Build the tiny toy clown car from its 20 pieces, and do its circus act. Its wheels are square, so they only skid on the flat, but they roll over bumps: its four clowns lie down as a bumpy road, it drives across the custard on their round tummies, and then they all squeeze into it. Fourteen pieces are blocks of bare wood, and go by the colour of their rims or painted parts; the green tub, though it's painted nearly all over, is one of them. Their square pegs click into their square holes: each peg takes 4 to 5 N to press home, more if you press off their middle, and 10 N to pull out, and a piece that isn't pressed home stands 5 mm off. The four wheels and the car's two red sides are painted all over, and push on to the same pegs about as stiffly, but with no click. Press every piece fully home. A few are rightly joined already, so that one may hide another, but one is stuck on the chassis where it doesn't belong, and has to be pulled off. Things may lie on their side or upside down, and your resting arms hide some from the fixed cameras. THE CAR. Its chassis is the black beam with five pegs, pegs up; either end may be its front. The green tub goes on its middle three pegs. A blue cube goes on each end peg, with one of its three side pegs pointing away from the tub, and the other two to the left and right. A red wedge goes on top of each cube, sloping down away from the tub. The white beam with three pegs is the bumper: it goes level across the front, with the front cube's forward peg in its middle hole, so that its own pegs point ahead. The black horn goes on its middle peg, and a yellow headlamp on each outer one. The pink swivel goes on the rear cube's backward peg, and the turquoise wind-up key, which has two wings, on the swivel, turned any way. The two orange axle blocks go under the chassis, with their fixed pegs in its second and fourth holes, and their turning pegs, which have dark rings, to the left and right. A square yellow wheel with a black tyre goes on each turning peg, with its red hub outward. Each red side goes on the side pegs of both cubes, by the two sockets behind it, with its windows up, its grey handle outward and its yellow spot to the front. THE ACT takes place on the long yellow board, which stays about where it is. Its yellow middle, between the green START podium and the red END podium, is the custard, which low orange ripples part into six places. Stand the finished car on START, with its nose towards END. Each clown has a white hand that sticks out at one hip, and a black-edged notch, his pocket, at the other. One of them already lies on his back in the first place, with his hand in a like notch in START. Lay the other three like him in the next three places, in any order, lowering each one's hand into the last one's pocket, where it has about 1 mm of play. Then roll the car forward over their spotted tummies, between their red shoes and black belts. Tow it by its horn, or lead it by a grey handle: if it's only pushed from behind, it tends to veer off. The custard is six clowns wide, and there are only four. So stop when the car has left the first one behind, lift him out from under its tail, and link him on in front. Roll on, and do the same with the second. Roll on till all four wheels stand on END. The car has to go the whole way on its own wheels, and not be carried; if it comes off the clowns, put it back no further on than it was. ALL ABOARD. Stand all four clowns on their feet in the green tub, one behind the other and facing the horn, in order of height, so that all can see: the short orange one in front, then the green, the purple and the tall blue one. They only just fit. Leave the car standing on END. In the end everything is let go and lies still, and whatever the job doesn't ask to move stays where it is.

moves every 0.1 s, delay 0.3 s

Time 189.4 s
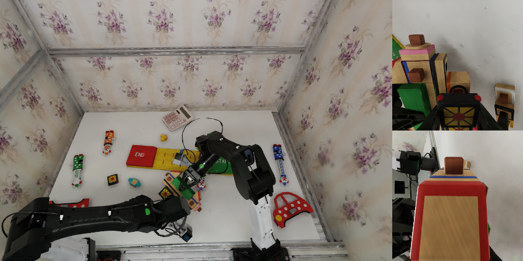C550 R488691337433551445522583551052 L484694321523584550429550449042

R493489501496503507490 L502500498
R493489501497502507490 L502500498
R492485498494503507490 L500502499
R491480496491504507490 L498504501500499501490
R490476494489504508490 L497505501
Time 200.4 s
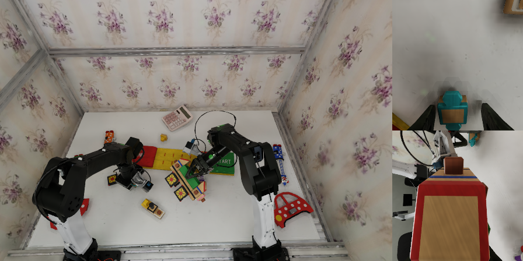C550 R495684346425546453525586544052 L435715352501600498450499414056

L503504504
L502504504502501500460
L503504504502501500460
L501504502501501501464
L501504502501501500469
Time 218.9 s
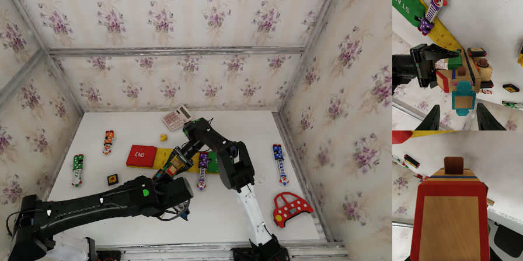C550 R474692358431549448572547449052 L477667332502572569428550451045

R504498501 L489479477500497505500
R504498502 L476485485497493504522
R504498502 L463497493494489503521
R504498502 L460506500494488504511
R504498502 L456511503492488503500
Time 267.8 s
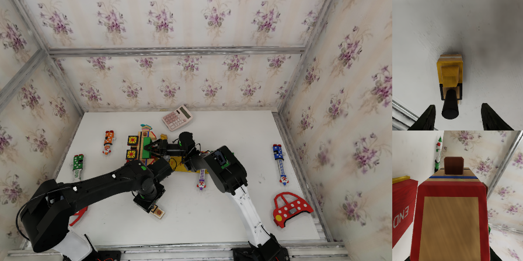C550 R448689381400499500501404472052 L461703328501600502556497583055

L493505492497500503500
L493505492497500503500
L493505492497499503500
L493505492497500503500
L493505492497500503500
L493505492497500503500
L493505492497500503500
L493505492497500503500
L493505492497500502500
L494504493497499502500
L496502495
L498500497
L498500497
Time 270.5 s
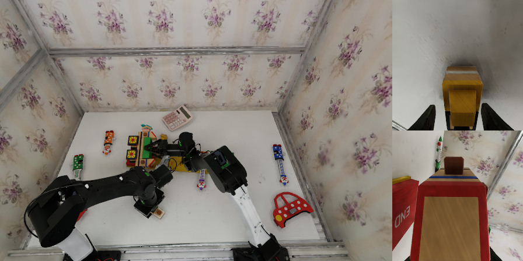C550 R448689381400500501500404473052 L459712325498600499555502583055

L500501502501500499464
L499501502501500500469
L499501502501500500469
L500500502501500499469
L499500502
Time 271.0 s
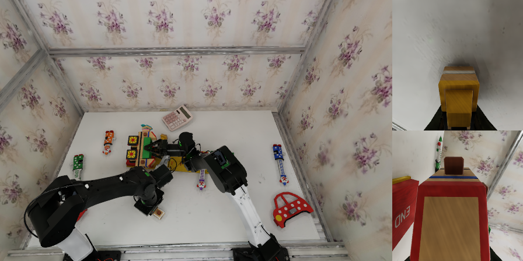C550 R448689381400500501500404473052 L460712325498600499555502583032

L500500502
L499501502
L500500502
L499498502
L499496502
L500483502
L500471503
L502465502502506500490
L505463503504513499490
L503470501505520500490
L501476500506525502490
L501479501507527502490
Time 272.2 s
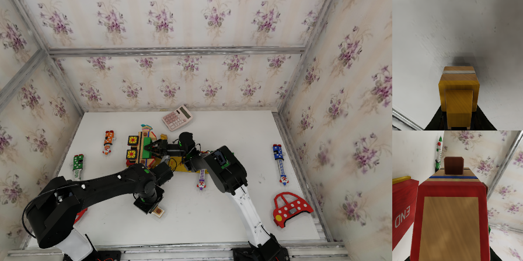C550 R448689381400500501500404473052 L460707326498600499557502582032

L502479504508528502490
L503479507508528502490
L504479508509529502490
L504479507509529502490
L504479507509529502490
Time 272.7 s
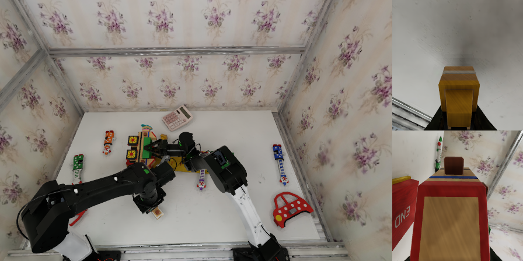C550 R448689381400500501500404473052 L461702324496600503578501563032

L504478507509529502490
L505478508509529502490
L505478508510529502490
L505478508510529502490
L506478508510529503490
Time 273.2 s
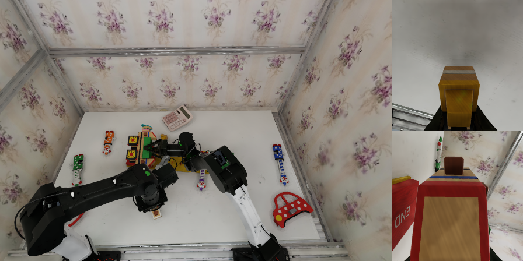C550 R448689381400500501500404473052 L463698324495599509594502534032

L506477509510529503490
L507477509510529503490
L506477508510529503490
L506477508510528503490
L506476508510528503490
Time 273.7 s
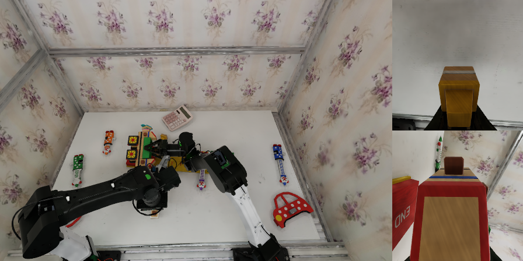C550 R448689381400500501500404473052 L465695323495599516600505500032

L507476508510528503490
L507476508510528503490
L508476508511528504490
L508475508511528504490
L508475508511528504490
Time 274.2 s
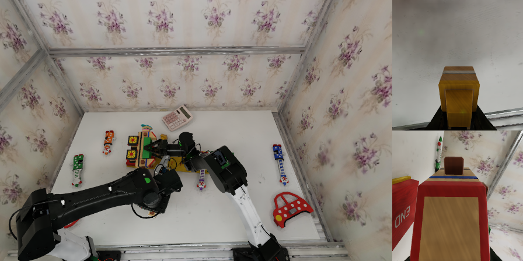C550 R448689381400500501500404473052 L467691323495597522594512467032

L507474509511528504490
L507474509511528504490
L508474508511528504490
L509474507511528505490
L509473507511527505490
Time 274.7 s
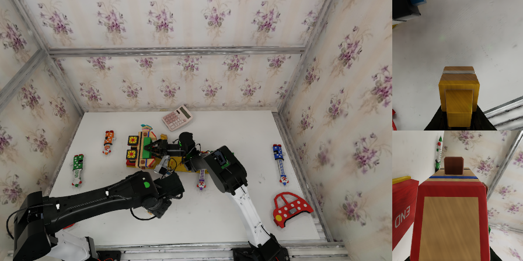C550 R448689381400500501500404473052 L468688322496595530574523437032

L509473507511527505490
L508473507511527505490
L508472507511527505490
L508472507511527505490
L509472507512526505490
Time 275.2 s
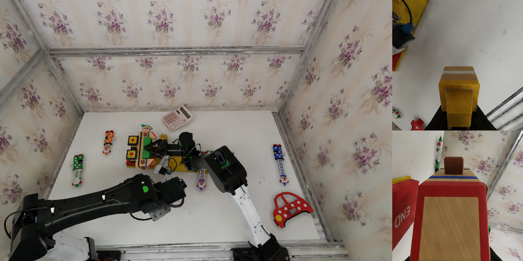C550 R448689381400500501500404473052 L470684321498593536546533418032

L509472506512526505490
L509471505512526505490
L509471506512526506490
L508470506512526506490
L508471505512525506490
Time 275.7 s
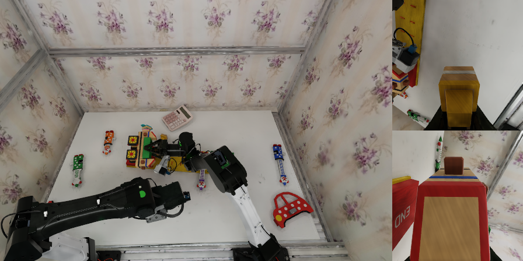C550 R448689381400500501500404473052 L471680320500591542517542411032

L508471504512525506490
L508470504512525507490
L508470504512525507490
L508470504512525507490
L507470504512524507490
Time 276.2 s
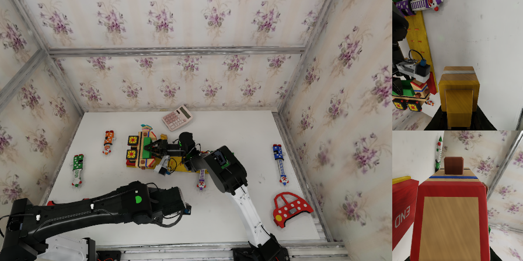C550 R448689381400500501500404473052 L472676318503587548482548414032

L507469504512524507490
R508499493494501498490 L507469503512524507490
R515498486488501495490 L507469502512524507490
R520496480483502494490 L507470502512522507490
R519490482483502495490 L507472503512520506490
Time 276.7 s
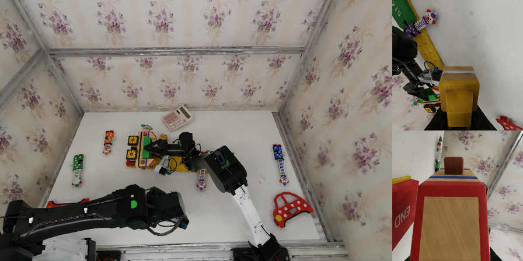C550 R448690380400500501500404474052 L473671317507584554448549431032

R517489486485502496490 L506474504511517504490
R512494493489502497490 L504477505509511501490
R511500495489502497490 L504477504508509500490
R511503496490502497490 L505478504507508499490
R512503496490502496490 L505478503507508498490
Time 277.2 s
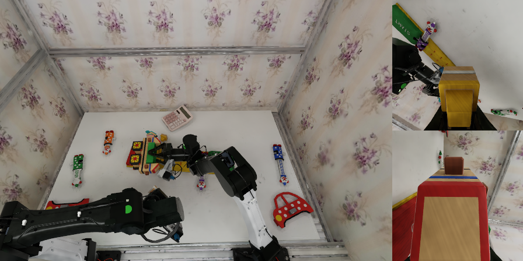C550 R454687372400507501493401491052 L474667316510581558428546448032

R511499496491502497490 L505478504507507498490
R510497497492501498490 L505478503506506497490
R510497496493501498490 L505479503506506497490
R510499496493501498490 L505479503506505497490
R509500497493501498490 L505480503506504496490
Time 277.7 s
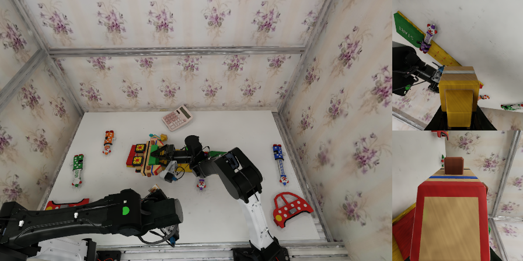C550 R458688369401512503489401503052 L474666316511579560420543458032

R506500499495500499490 L504480504505503495490
R504500501497500500490 L504481504505502494490
R503500501 L504481504504501494490
R503500501 L504482504504500493490
R503500501 L504482504504500493490
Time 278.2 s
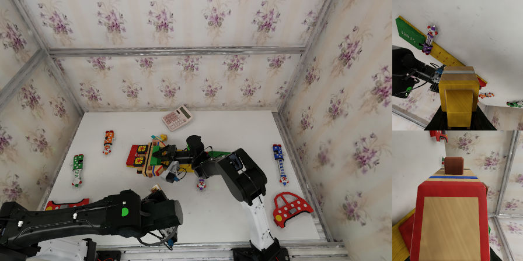C550 R459687367401513503487401508052 L474665316511579561417541463032

R503500501 L504482504504500493490
R503500501 L504482504504500493490
R503500501 L504482504504500493490
L505482504504500493490
L504482504504500493490
R500500497 L504484504504500494490
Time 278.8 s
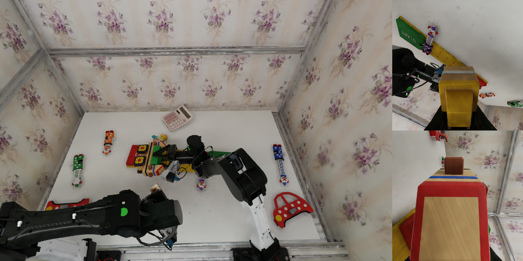C550 R460687368401514504487401509052 L474665316511578561417541463032

R500500497 L504487504503500495490
R500500497 L505489503503500495490
R499499498 L505489503503500495490
R499499498 L505489503502500495490
R499499498 L505489503502500495490
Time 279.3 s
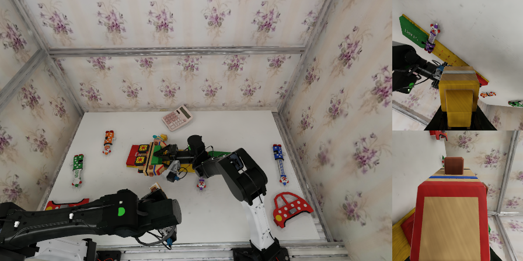C550 R460687368401514504487401510052 L474663316513577562417543464032

R499499498 L505489503502500495490
R499499498 L505490502502500495490
R499499498 L505490502502500495490
R499499498 L504491502502500496490
L504492503502500496490
L504492503502500496490
L503492502502500496490
L504492502502500496490
L504492502502500496490
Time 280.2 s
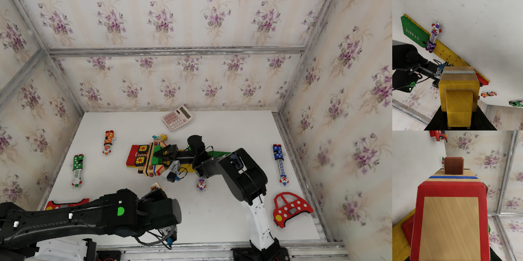C550 R460687368401514503487401510052 L474662316513577562417543464031

R509498491493501497490 L504488501505506500490
R518497483485502494490 L505484500507512504490
R525497475478502492490 L505481499509516507490
R528496475475503491490 L505480499510517508490
R530501475473504490490 L503482499509514507490
R531507473470504489490 L502485500507512506490
R531511471468503488490 L502487501506509504490
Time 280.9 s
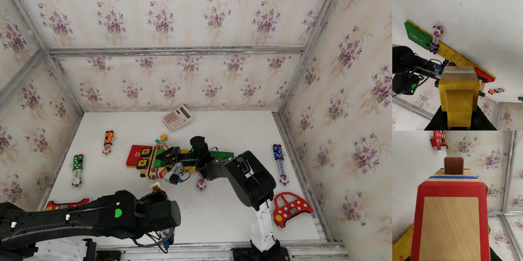C550 R465685362402518503483404521052 L475660315516575564412539475031

R531512470468502488490 L501488501506508504490
R523513478475501490490 L501489501505506502490
R519513480478501492490 L503497508504504500490
R516514481480500493490 L504503515503501499490
R516513481481500493490 L505508518
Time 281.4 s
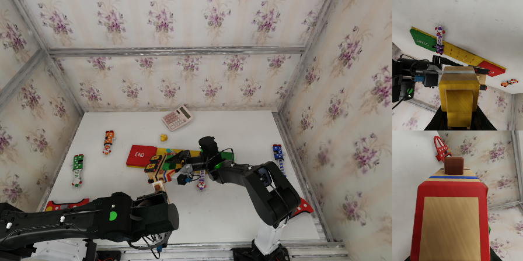C550 R476681353404527501477415548052 L475657315518573566406532490031

R513510484485499495490 L505510515
R511508486487499496490 L507509512
R510509486487499496490 L508508509500501497490
R509509486488499496490 L507509509500501497490
R509508487488499497490 L506510508
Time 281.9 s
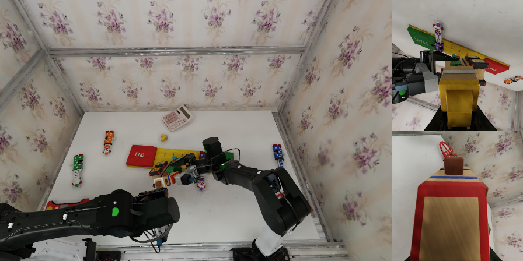C550 R481681348406534499473426561052 L476659319518571568405531493031

R507507488490498498490 L506508506
R508507489490498498490 L506506506
R508507488490498498490 L506506506499501497490
R508506487490498498490 L505508507
R507505488491498498490 L505507505
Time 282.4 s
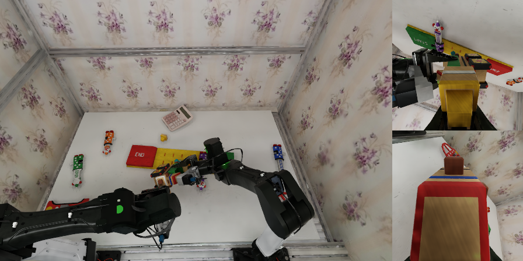C550 R482682347407536498472430566052 L477662322518570569405531493031

R506506489491498499490 L505505503
R505506490492498499490 L505503501
R504506491493498499490 L504504501
R504506491493498499490 L503504501
R503506491493498499490 L503504501
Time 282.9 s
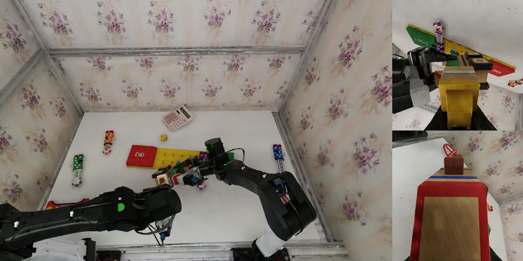C550 R484682346407537497471433568052 L477663324519570568405532494031

R503505491494498499490 L503504501
R503505491494498499490 L503504501
R503505492494498499490 L503504501
R503506492494498499490 L502503501
R503507492494498499490 L501502501
R503506492494498499490
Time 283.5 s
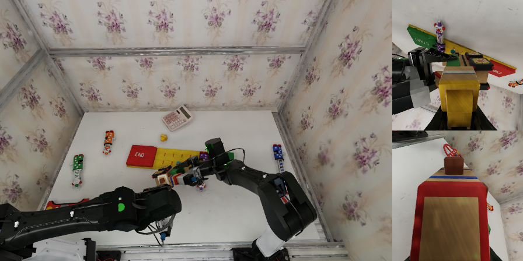C550 R484681345407537497471433568052 L478663324520571568406532494031

R503506492494498499490
R503506492494498499490
R503506492494498499490
R503506492494498499490
R503506493494498500490
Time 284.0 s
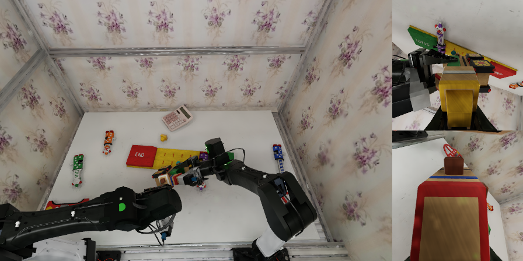C550 R484681345407537497471433569052 L478664324520571568406533494031

R502504494496498500490
R501503496497498500490
R501502498
R500502499
hold
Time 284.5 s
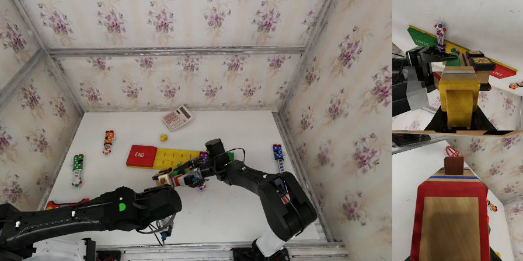C550 R484682344408538495470436571052 L478664324520571568406533494031

hold
hold
hold
hold
hold
hold
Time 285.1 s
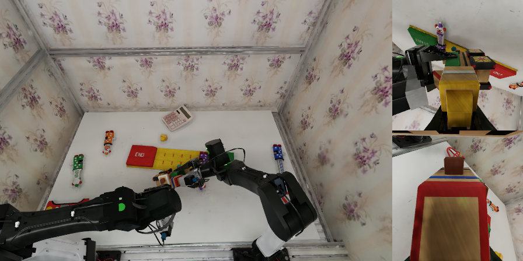C550 R485683343408538494470437572052 L478664324520571568406533494031

hold
L501500502500499501490
L502501503500498502490
L503501505500497503490
R500498501 L505501506500497503490
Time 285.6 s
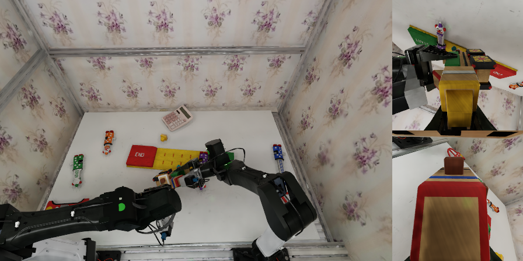C550 R485683343408537493469437572052 L478664324520571568406533494031

R500498501 L504499505500497502490
R500498501 L502497504
L501496502
L501496502
L501496502
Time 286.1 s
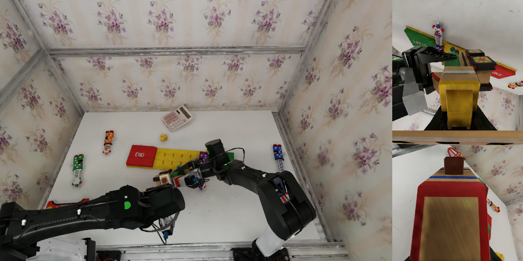C550 R485683343408538493469438572052 L479665325518572567405531492031

L502496502
L502496502
L501497502
L500498502
L500498502
L500498502
L500498502
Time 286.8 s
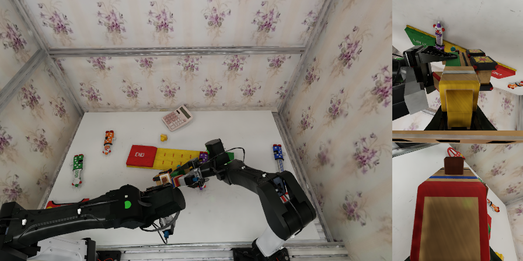C550 R485683343408538493469437572052 L479665325518572567405531492032

L500498502
L500498502
L500499501
hold
hold
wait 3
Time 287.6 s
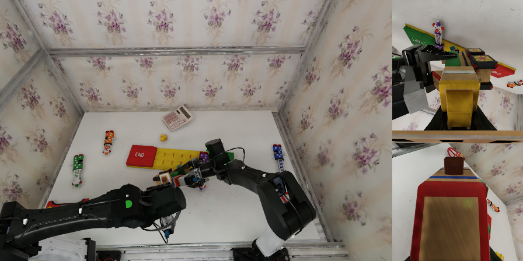C550 R485683343408538493469437572052 L479664325517572568405531491032

L500500500
R500498497499499501490
R499496495499497502490
R499494493498496504490
R499493491498495504490
R499493491498495505490
R499493491498495505490
R498492489497494505490
R497490486497492506490
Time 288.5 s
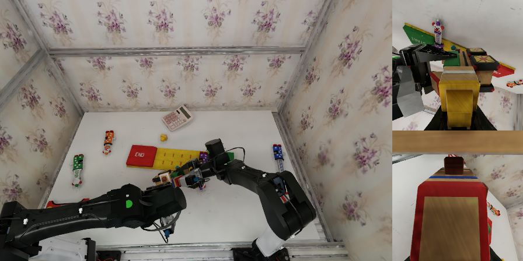C550 R484682342407535489469438572052 L479664326516571568405531490032

R497491486497492506490
R497491487497493506490
R497489485498492506490 L497504500
R496487484498491507490 L496506501499499503490
R496483480499489508490 L496508502499499503490
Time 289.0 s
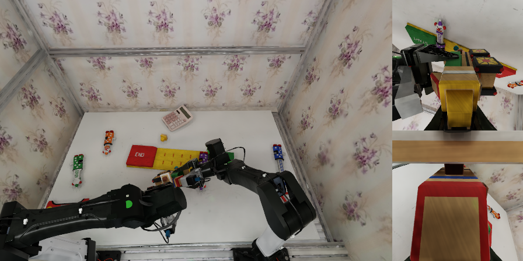C550 R484680341406532486468438572052 L480664325518571568406532491032

R495479478499488510490 L495509502499499504490
R496480479498488510490 L495509502499499504490
R495477477499487511490 L495511503499499504490
R495474474499486512490 L495512503499499505490
R494472473499485513490 L495513503498498505490
R494470471499484513490 L495514504498498505490
R493468469499482514490 L495515504498498505490
R493466467499481515490 L494516504498498506490
R493465466499481515490 L495516504498498506490
R493465467499481515490 L494516504498498506490
R493465467499481515490 L494516504498498506490
R493465467499481515490 L494516504498498506490
R493465467499481515490 L494516504498498506490
R493465467499481515490 L494516504498498506490
R493465467499481515490 L495516504498498506490
R493465467499481515490 L495516504498498506490
R493465467499481515490 L494516504498498506490
R493459462499478518490 L494518505497494511490
R493454458499476520490 L493521506495490515490
R493454458500476520490 L492521505495490515490
R493456459500476519490 L491520504496493512490
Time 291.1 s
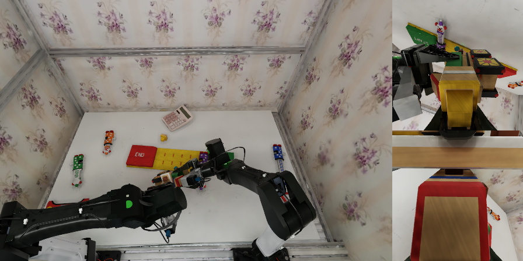C550 R484680340406532486468438571052 L480664325517571568406532490032

R493456458499476519490 L490520503497495509490
R493457458499477518490 L489522501499498507490
R493457458499477518490 L488524500501501506490
R493457459499477518490 L488524500501500506490
R493457459499477518490 L489524501499500507490
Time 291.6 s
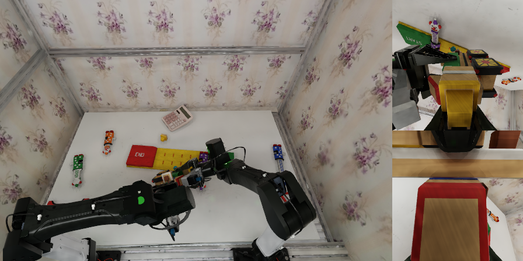C550 R484679340406530485469437571052 L481664326509573568405526485032

R494458460498478518490 L488523505496500507490
R495458460498478518490 L485523506494501507490
R495458460498478517490 L486523506494501507490
R495459459498477517490 L487524505494500508490
R495459459499477517490 L488525504495499508490
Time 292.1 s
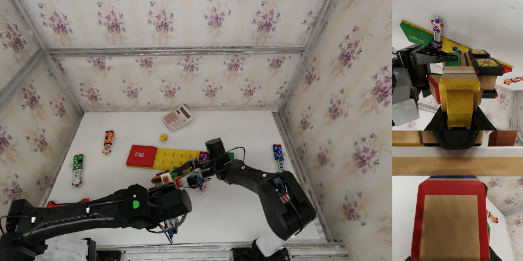C550 R484679340406530485469436570052 L480663326513571570405530488032

R495459459499477518490 L490523505493497510490
R495459459499477518490 L492521507492495511490
R495458459500477518490 L492521506492496511490
R495458459500477518490 L491521505493496509490
R494459458501476518490 L491522502497497508490
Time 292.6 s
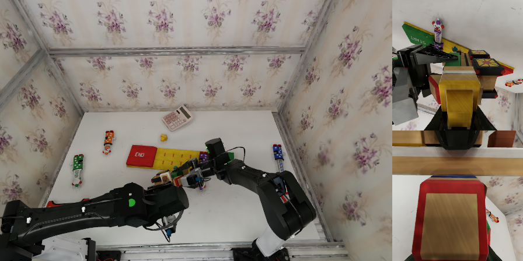C550 R484679340406530485469437571052 L480663326514572568405529488032

R494459458501477518490 L491524500499498508490
R494459458501477518490 L491524501499498508490
R494459459501477518490 L491524501498498508490
R494459459500477517490 L491524502497498508490
R494459459500477517490 L491524502497498508490
